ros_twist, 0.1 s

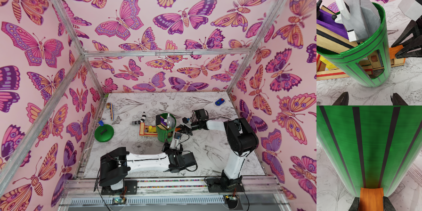R 329 -65 68, -1 93 -38, 100 1 0, 28. L 212 2 145, 89 3 -46, -10 -96 -25, 55. Camera -105 73 888, 62 0 -78, -2 -100 -1

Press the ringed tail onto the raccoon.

right_twist: {linear: {x: -0.004, y: -0.003, z: -0.021}, angular: {x: -0.04, y: 0.03, z: -0.03}}
right_gripper: {position: 0.000}
left_twist: {linear: {x: 0.000, y: 0.000, z: 0.000}, angular: {x: 0.00, y: 0.00, z: 0.00}}
left_gripper: {position: 0.055}
